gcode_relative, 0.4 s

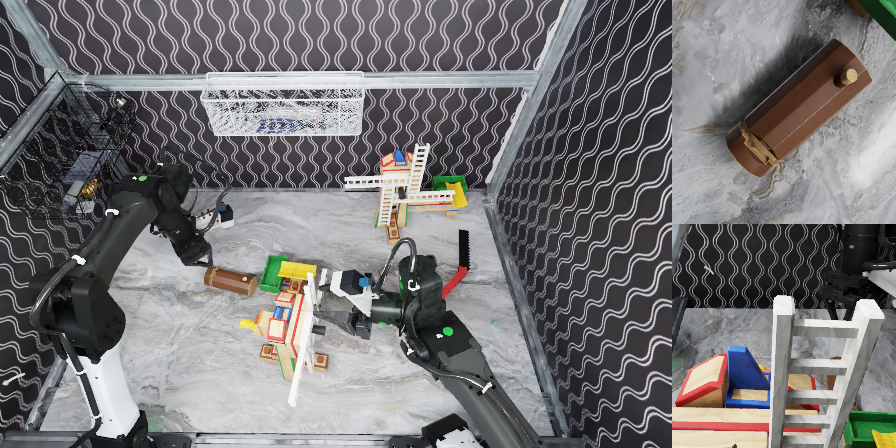R 210 -76 289, 20 96 -19, 98 -18 10, 46. L 398 221 166, 7 -20 -98, -84 -55 5, 66. Camera -101 -108 914, 62 1 -79, 1 -100 -1

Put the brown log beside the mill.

T1 G91 G1 X0.0 Y0.0 Z0.0 A0.0 B0.0 C0.0 S47.4
T2 G91 G1 X7.0 Y8.3 Z-21.2 A-3.9 B-0.1 C-15.3 S66.3
